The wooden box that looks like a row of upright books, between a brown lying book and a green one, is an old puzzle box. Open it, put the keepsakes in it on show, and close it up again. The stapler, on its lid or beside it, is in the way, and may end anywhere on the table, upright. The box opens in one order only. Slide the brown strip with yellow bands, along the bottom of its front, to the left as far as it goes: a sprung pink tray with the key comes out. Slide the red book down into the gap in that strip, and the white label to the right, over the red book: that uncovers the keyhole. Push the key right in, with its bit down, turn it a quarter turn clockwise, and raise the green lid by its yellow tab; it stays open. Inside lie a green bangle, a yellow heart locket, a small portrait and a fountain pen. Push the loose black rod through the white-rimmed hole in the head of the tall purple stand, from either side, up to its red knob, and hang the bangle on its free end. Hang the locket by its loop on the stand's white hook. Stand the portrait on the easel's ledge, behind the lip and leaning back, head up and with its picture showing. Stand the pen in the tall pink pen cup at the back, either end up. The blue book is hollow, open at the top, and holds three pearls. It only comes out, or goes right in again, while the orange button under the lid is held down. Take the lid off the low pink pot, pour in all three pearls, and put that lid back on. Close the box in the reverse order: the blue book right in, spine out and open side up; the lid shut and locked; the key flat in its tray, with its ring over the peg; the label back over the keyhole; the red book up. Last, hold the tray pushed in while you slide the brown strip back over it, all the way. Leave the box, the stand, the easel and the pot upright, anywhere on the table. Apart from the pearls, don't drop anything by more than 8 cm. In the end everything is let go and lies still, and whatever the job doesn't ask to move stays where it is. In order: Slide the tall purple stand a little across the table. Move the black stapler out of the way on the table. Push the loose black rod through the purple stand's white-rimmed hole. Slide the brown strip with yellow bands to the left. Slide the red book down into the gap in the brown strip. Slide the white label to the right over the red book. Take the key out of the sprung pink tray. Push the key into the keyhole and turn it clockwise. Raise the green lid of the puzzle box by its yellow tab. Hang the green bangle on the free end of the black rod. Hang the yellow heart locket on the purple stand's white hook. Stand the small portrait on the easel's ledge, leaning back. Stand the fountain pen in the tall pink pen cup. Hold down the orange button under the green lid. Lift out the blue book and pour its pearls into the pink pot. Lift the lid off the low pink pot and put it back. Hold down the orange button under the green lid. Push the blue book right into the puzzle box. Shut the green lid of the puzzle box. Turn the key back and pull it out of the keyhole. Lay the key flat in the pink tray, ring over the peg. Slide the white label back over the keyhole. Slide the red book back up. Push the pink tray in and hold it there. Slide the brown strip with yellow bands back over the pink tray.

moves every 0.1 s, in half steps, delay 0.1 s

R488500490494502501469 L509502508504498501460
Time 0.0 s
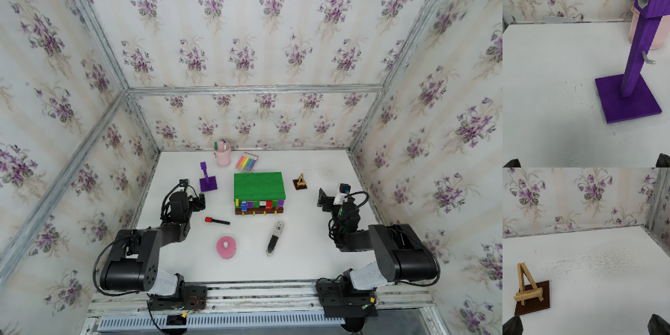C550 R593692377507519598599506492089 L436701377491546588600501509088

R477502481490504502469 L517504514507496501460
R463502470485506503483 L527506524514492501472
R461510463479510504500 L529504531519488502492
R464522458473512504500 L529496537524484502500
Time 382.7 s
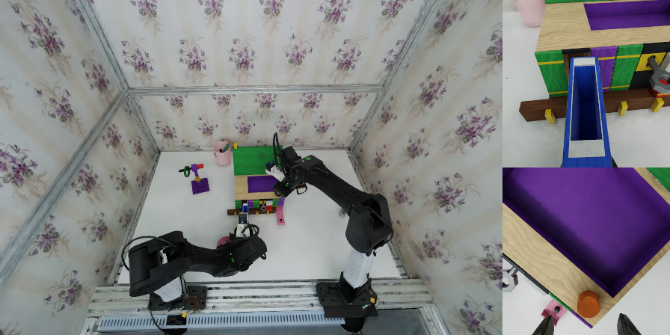C550 R536689373478595523571500570051 L497704343504539592600497497024

L490498502
L492498501
L492498501
L492498501
L493498502
L493498502
L494500501
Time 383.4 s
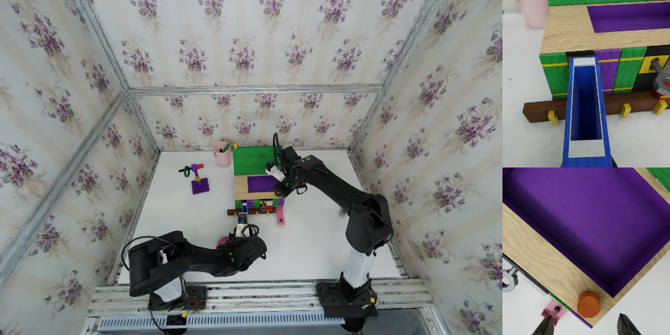C550 R536689373478595523571500570051 L497703344503539592600498497024

L494500501
L494500501
L494500501
L494500501
R500498500500500500460 L496504502
R500498500500500500460 L496506502499498504490
R500498500500500500468 L499512504498496506490
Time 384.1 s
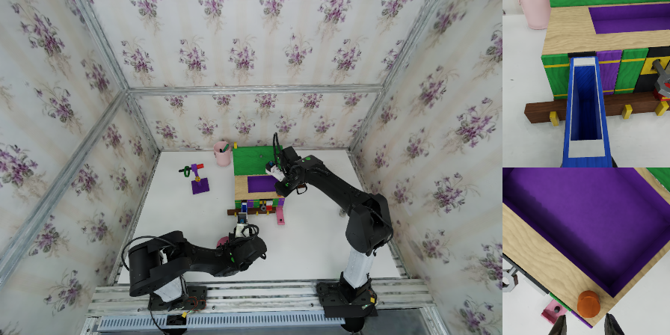C550 R536689373478595522571500570006 L497704344502539592600499498024

R499498502500500500487 L501516506498496506490
L502516507498496506490
L501516506498498506490
L501512506
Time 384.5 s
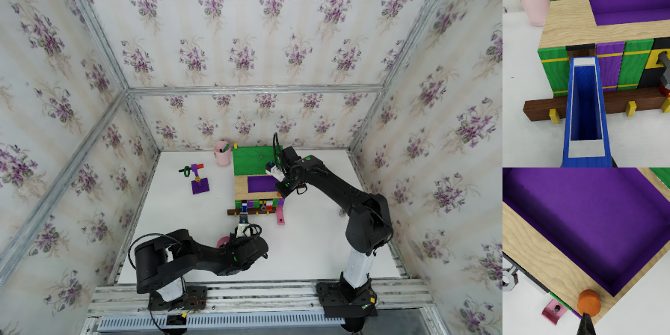C550 R536689373478595522571500570000 L497706345500540592600502499024

R497498503 L500506503
R499498504 L500504503
R499498504 L500504503
R499498504
R497498503
R497498503
R497498503
R497498503
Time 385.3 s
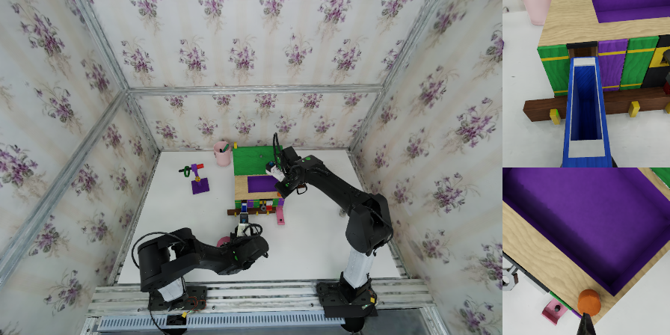C550 R536689373478595522571500570000 L497707345499540592600502500024

R497498503
R497498503
R499498504
R499498504
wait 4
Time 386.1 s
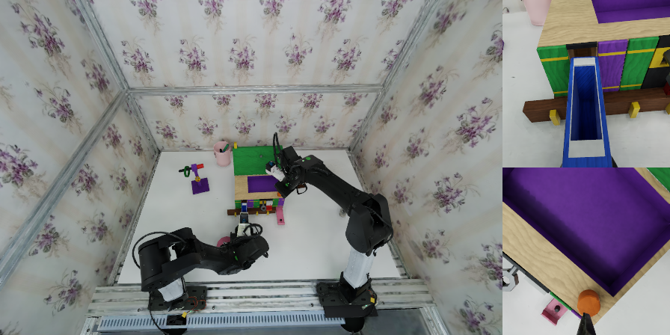C550 R536689373478595523571500570000 L497707345499539592600502500024

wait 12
L502502501
hold
L503502505500498500490
L504502508
L503500513500496500490
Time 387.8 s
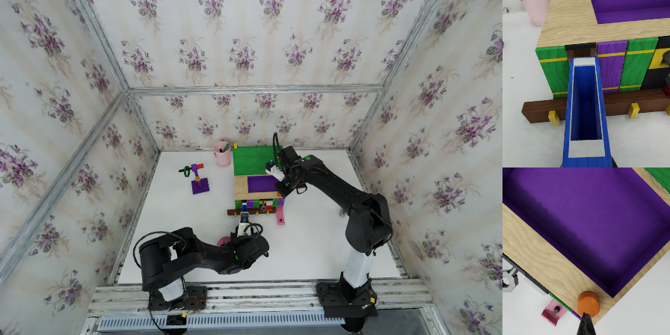C550 R536689373478595522571500570000 L498707346498539592600502501024

L500500516
L497500516500494500490
L496500517500494500490
L498500519501494498490
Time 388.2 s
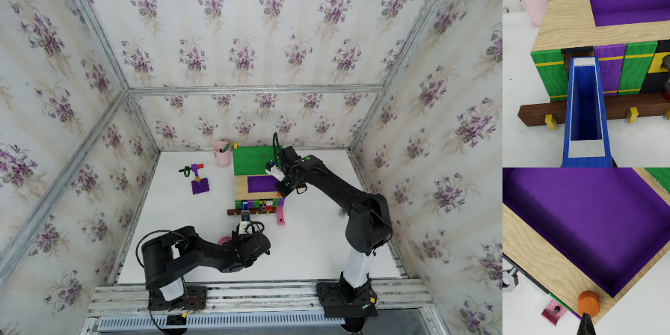C550 R536689373478595522571500570000 L498707347497539592600503502024

L498500519500494497490
L496500517500494497490
L496498517501494496490
L495498516499494494490
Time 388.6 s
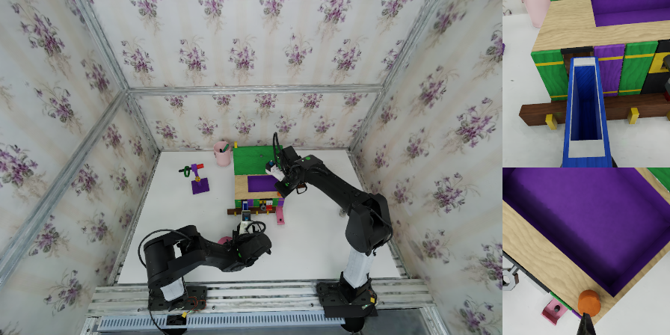C550 R536689373478595522571500570000 L498707348496539592600504503024

L496498515499496494490
L496498515499496494490
L496498515499496494490
L496498515499496494490
L496498515499496494490
L496498512499496494490
L495498509
L493496499501498496490
L492496491501500496490
L488488480501506493490
L485482470502510491490
L486480473502512491490
L492478481503508493490
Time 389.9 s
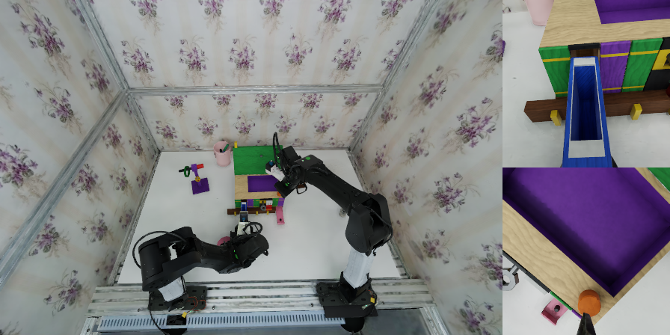C550 R536689373478595522571500570000 L495706345500541591600502499024

L501478493505504491490
L506480499506502492490
L504482501506500492490
L503480500506500492490
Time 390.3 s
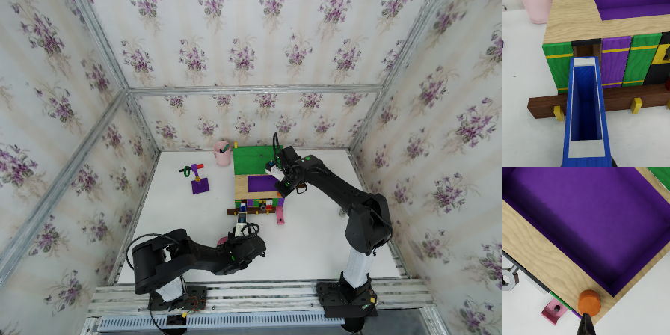C550 R536689373478595522571500570000 L495706345501541591600502498024

L503480500506500492490
L504480498506500492490
L504480498506500492490
L504482498506500492490
L504482498506500492490
L504480498506500492490
L504482498506500492490
L504482498506500492490
L504480498506500492490
L504480498506500492490
L503482500506500492490
L503482500506500492490
L504482498506500492490
L503482497506500492490
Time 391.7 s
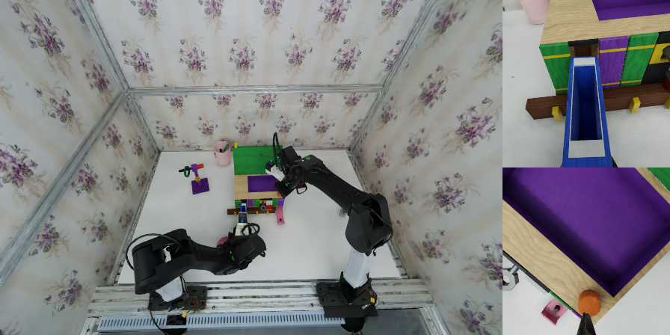C550 R536689373478595522571500570000 L496706345502541591600502497024

L503480497506498492490
L501482498506498492490
L501480498506498492490
L501482498506498492490
L501480498506498492490
L501482498506498492490
L501482498506498492490
L501482498506498492490
L501482498506498492490
L501482498506498492490
L500482500506498492490
L500482500506498492490
L500484500505498494490
L498488499504498495490
L498490499
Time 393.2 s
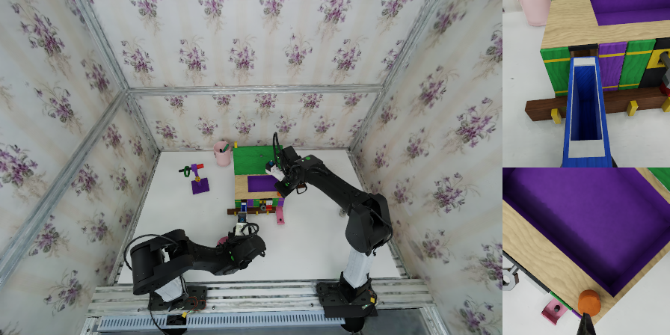C550 R536689373478595522571500570000 L496705345503540592600500497024

L498492499
L498492499
L498492499
L498492499
L498492499
L498492499
L497492500
L497494500
L494496501
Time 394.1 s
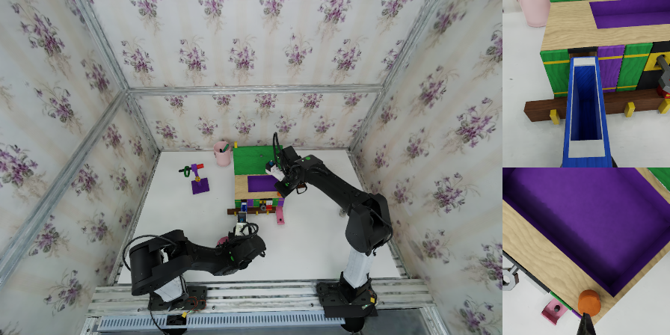C550 R536689373478595522571500570000 L496704345503540592600499497024

L494498501
L496498502
L496496502
L499496502
L499500502
L499502504503498503490
L501508506502496504490
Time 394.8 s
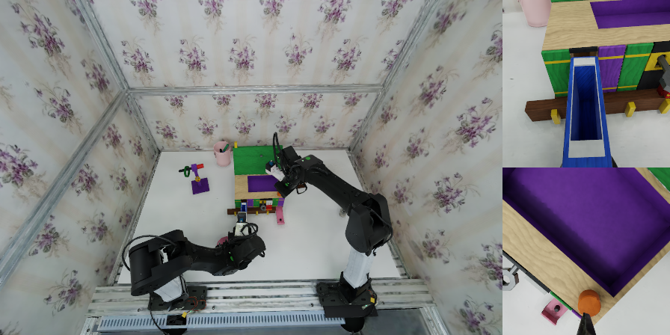C550 R536689373478595522571500570000 L496704345503540592600498497024

L502514507499496507490
L501516506498496509490
L505514507499498507490
L505510507499498507490
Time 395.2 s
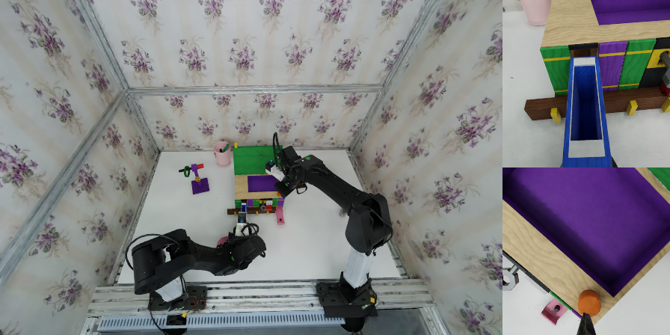C550 R536689373478595522571500570000 L496706345502540592600500498024

L503510505499498507490
L505506507
L502504507
L501504506
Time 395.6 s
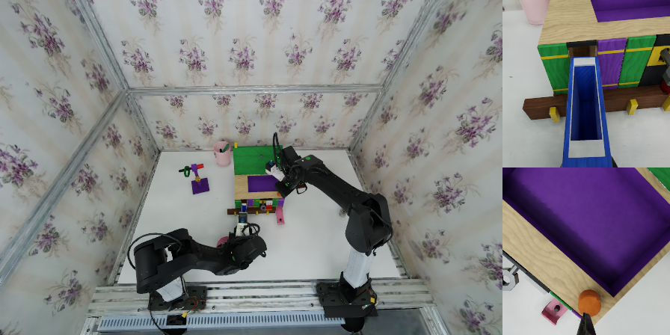C550 R536689373478595522571500570000 L496706345502540591600500498024

L501506506
L501506506
L501504506
L501506506
L501504506
L501504506
L501506506
L501506506
L501506506
L501506506
L501506506
L502504504
hold
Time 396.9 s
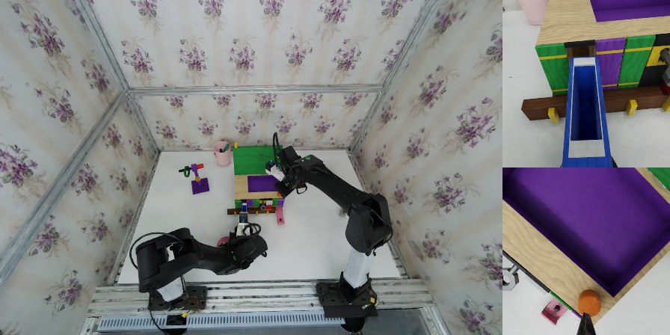C550 R536689373478595522571500570000 L497707345501540592600501498024

hold
hold
hold
hold
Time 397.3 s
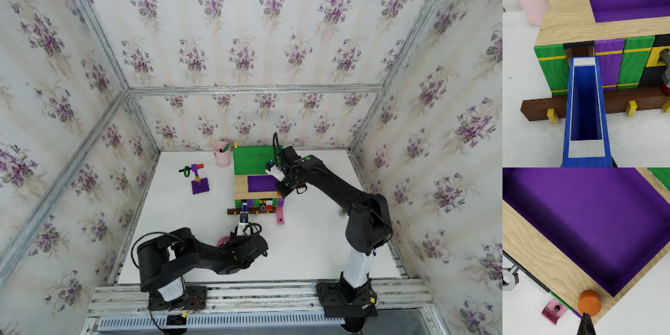C550 R536689373478595522571500570000 L497707346501540592600502499024

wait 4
L497502500
hold
L497502500
L499502502
hold
hold
hold
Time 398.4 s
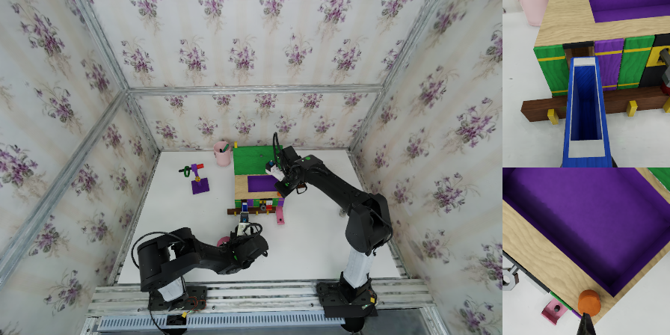C550 R536689373478595522571500570000 L497707346500540592600503498024

hold
L499502502498498499490
L497502503
L499502507
L498502512500496497490
L497502516500494497490
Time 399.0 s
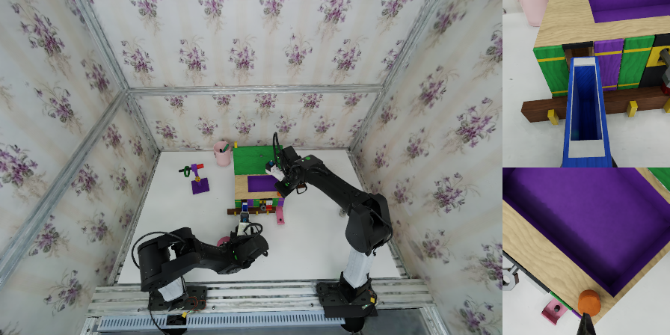C550 R536689373478595522571500570000 L497707346500540592600503499024

L499500517500494497490
L499500514
L501500514500496497490
L503500515501496496490
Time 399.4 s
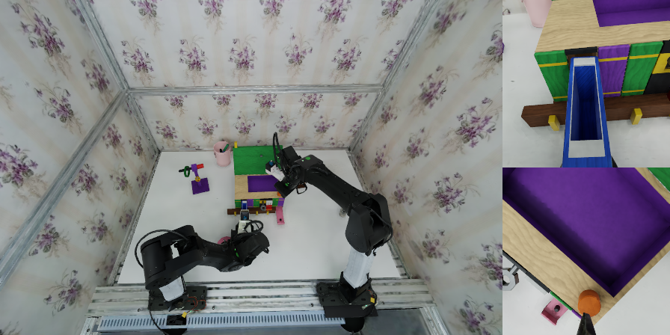C550 R536689373478595522571500570000 L497707348497539592600503502024

L503500515
L500500513
L500500513
L501500511
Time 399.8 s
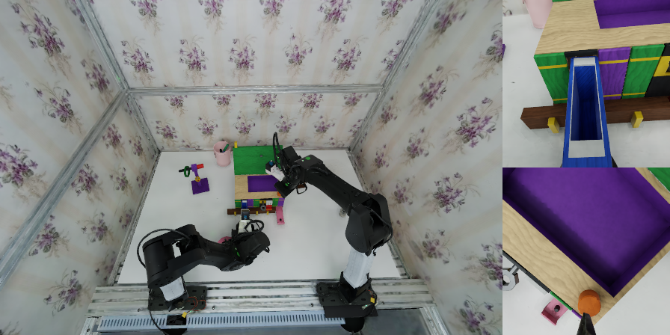C550 R536689373478595522571500570000 L497707349496539592600503502024

L501500511
L501500511
L501498511
L501498511
L501498511
L504500508
L503500505
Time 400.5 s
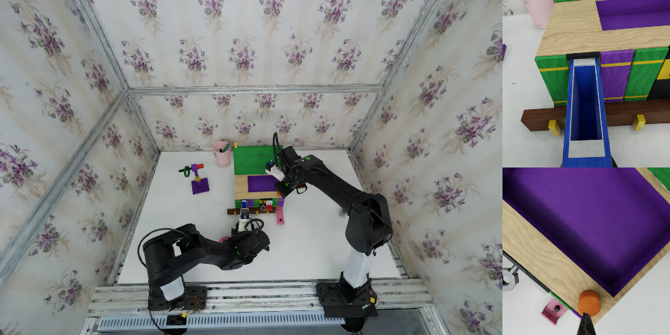C550 R536689373478595522571500570000 L497707350496539592600503503024

L503500505
L503500503
L503500503
L503500503
L503500503
L503500503
hold
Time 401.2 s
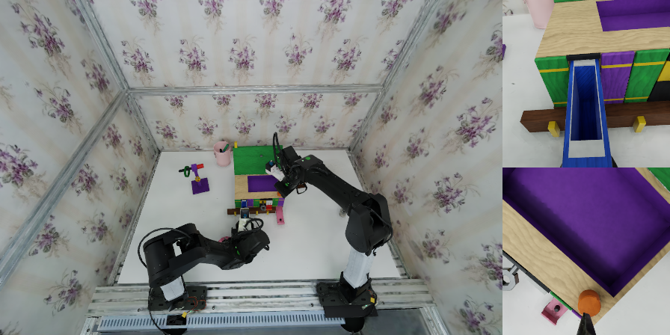C550 R536689373478595522571500570000 L497707350496539592600502503024

hold
hold
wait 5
L502500504
L502498507
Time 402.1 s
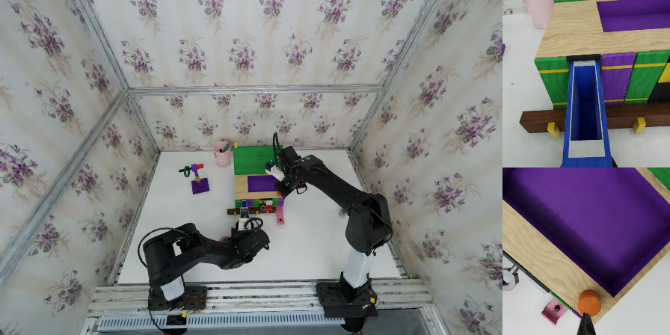C550 R536689373478595522571500570000 L497707351496539592600501503024

L500498516
L499498520499500502490
L499498520
L499498517
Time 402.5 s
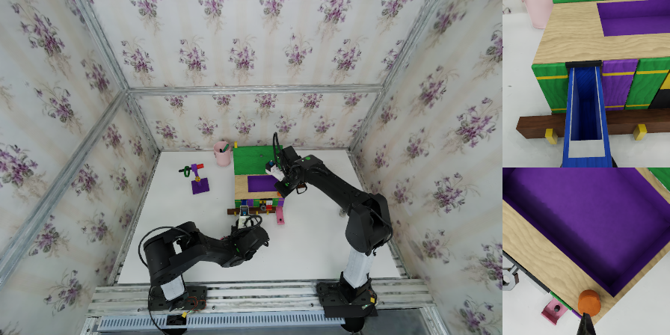C550 R536689373478595522571500570000 L497706353496540592600501504024

L499498517499502502490
L498498524
L498496524
L499496527
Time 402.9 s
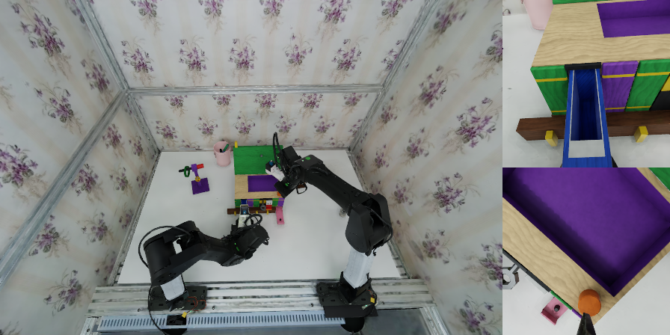C550 R536689373478595522571500570000 L496706355496540591600501504024

L500498516
L502498507
L502498504
hold
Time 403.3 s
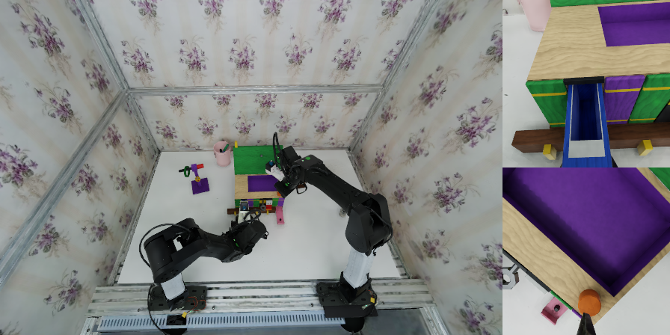C550 R536689373478595522571500570000 L497706357497541591600501503024

hold
R500502500 L500498500500500500514
R500506503 L500498500500500500511
R499516507497498497500 L501498496500500500509
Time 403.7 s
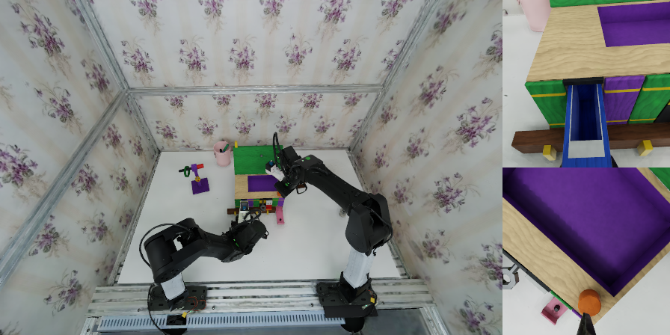C550 R536689373478595522571500570000 L497706357497541591600501502035

R498526512495498496500 L499498492
R498534509493498497500 L498498480
R499528504493498497500 L499498473499500502500
R500518503 L494498472
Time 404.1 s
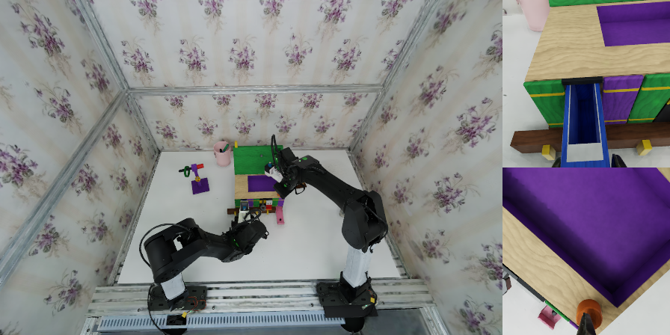C550 R535693374480596520571501571000 L497707356498542591600502502035

R502522501494498498500 L491496472
R504530498493498497500 L488492477
R504536498491498495500 L485490480
R504534498491500495500 L484490482
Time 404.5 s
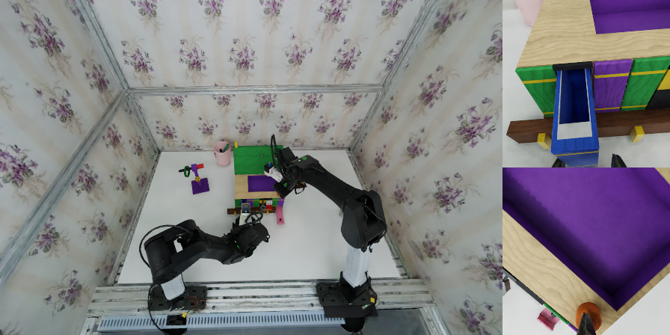C550 R535694374480596519570501571000 L498707354499543590600502501035

R505532497493500497500 L483490483
R505530497493500497500 L483490486
R505530497493500497500 L482492488
R505530497493500497500 L483492489
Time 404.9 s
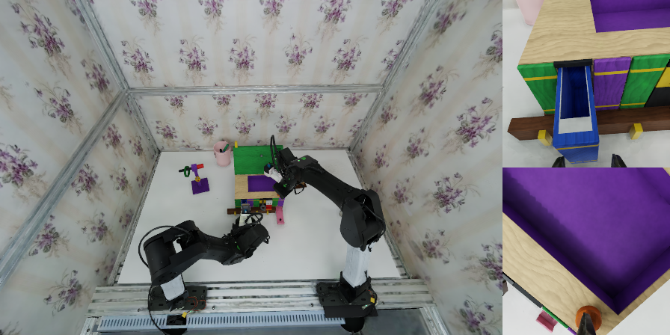C550 R535694374480596518570501571000 L498707354499543590600502501035

R505530497493500497500 L483492489
R505530497493500497500 L483490489
R505530497494500495500 L483490489
R505530497494500495500 L483490489
R505530497494500495500 L483490489
R505530497494500495500 L483490489
R505530497494500495500 L488492490
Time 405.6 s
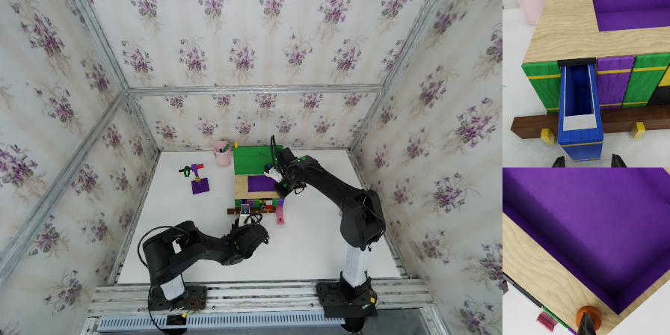C550 R535694374480596518570501571000 L497707353498542591600502502035

R505530497494500495500 L494496495
R505530497494500495500 L495500496
R505530497494500495500
R505530497494500495500
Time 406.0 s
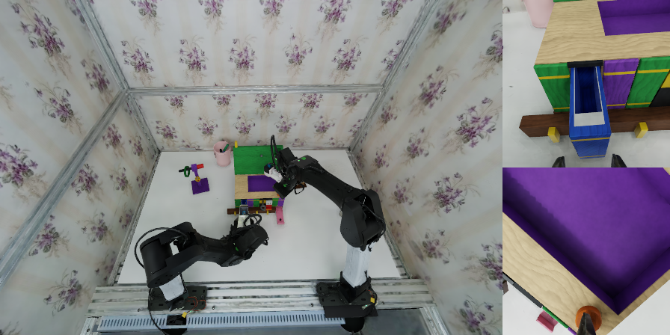C550 R535694374480596518570501571000 L496706352497541591600502503035

R505530497494500495500
R505530497494500495500
R505530497494500495500 L498500499497500500474
R505530497494500495500 L500500500498500499474
R505530497494500495500 L502498501498500499488
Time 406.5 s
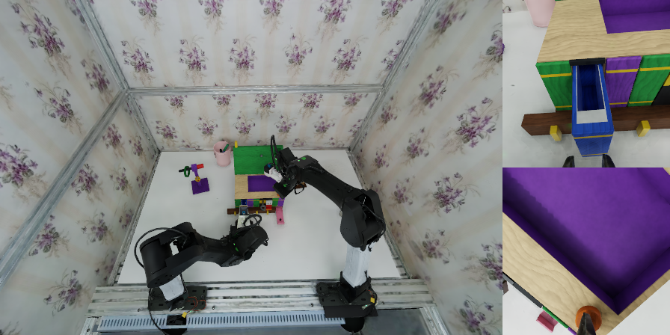C550 R535694374480596518570501571000 L496706352496542591600502503008

R505530497494500495500
R505530497494500495500
R505530497494500495500 L503498503
R505530497494500495500 L503498505
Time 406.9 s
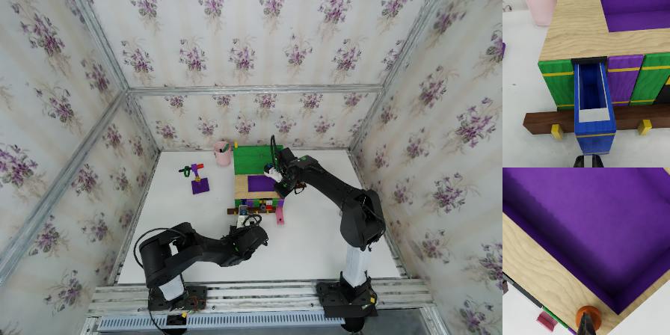C550 R535694374480596518570501571000 L495706352496542591600503503008

R505530497494500495500 L504498508
R505530497494500495500 L503498518
R505530497494500495500 L506498525
R505530497494500495500 L506498533
R505530497494500495500 L511500540
R505530497494500495500 L516502541
R505530497494500495500 L517504539500506497500
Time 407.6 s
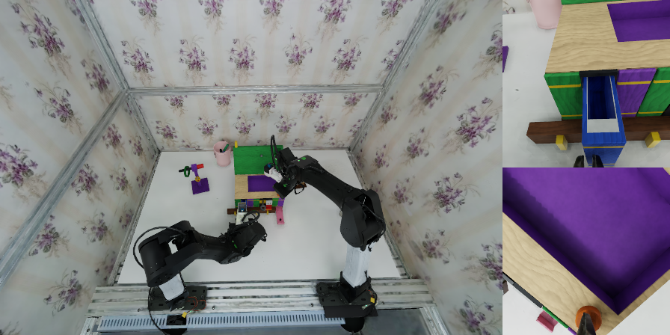C550 R535694374480596518570501571000 L494706356495541591600502505008

R505530497494500495500 L516506534498506499500
R505530497494500495500 L516504531498506499500
R505530497494500495500 L517504529498506499500
R505530497494500495500 L515504530500506497500
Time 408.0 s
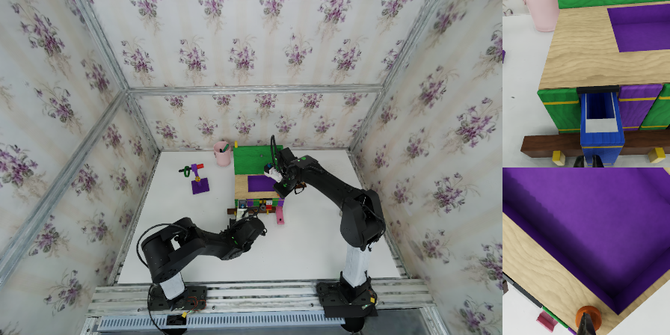C550 R535694374480596518570501571000 L494706360495542591600502504008

R505530497494500495500 L514506524500506497500
R505530497494500495500 L515506523
R505530497494500495500 L515506523
R505530497494500495500 L515506520
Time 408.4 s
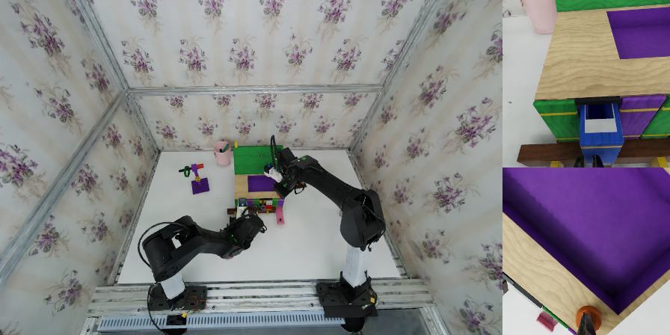C550 R535694374480596518570501571000 L494706361496542591600502504008

R505530497494500495500 L515504517
R505530497494500495500 L514504514
R505530497494500495500 L514504514
R505530497494500495500 L514504514
R505530497494500495500 L514504514
R505530497494500495500 L514504514
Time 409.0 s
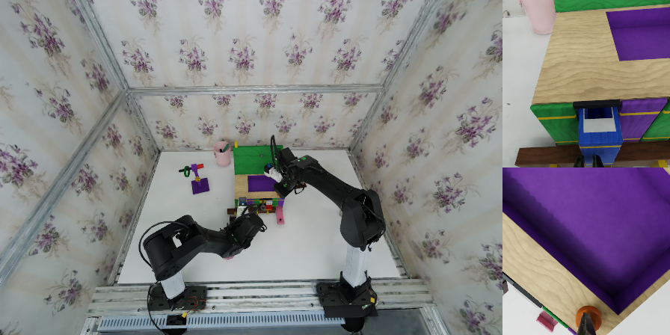C550 R535694374480596518570501571000 L495706362496542591600502503008

R505530497494500495500 L511504512
R505530497494500495500 L505504507
R505530497494500495500 L505502507
R505530497494500495500 L505500507
